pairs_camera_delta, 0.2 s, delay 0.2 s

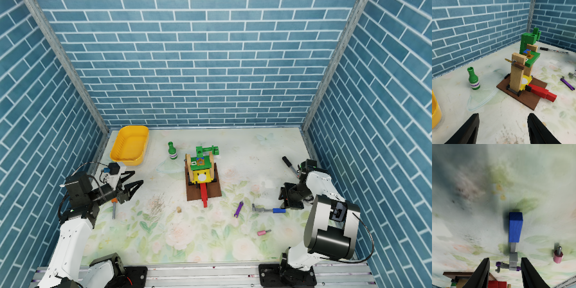R 277 248 898, -32 55 77, -1 81 -58, 36. L -296 126 789, 67 -36 65, 72 53 -46, 55. Camera 914, 0 -64 -77

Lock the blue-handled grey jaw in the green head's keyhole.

R: position x=-2 y=+14 z=+0 rotation rx=-3.5 ry=+0.2 rz=+0.1 grip=+1 | L: position x=+0 y=+0 z=+0 grip=+1
